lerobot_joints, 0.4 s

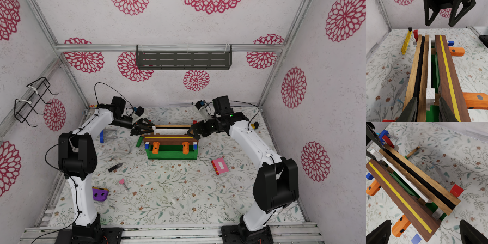R joints 15 97 84 -41 -28 -10, 394 -115 215, 38 59 -71, 63 -73 -27, 91. L joints -6 125 104 -58 69 77, 426 99 188, -3 -93 -36, -100 3 -1, 31. Camera -117 -51 881, 64 0 -77, -1 -100 -1
{"right_j1.pos": 14.9, "right_j2.pos": 96.6, "right_j3.pos": 83.9, "right_j4.pos": -41.5, "right_j5.pos": -28.3, "right_j6.pos": -10.1, "right_grip.pos": 99, "left_j1.pos": -5.8, "left_j2.pos": 124.5, "left_j3.pos": 104.3, "left_j4.pos": -58.5, "left_j5.pos": 68.7, "left_j6.pos": 77.5, "left_grip.pos": 34}

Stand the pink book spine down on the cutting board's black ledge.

{"right_j1.pos": 10.8, "right_j2.pos": 95.4, "right_j3.pos": 81.2, "right_j4.pos": -48.1, "right_j5.pos": -26.9, "right_j6.pos": -0.2, "right_grip.pos": 100, "left_j1.pos": -4.8, "left_j2.pos": 111.1, "left_j3.pos": 97.7, "left_j4.pos": -63.5, "left_j5.pos": 58.1, "left_j6.pos": 71.0, "left_grip.pos": 35}
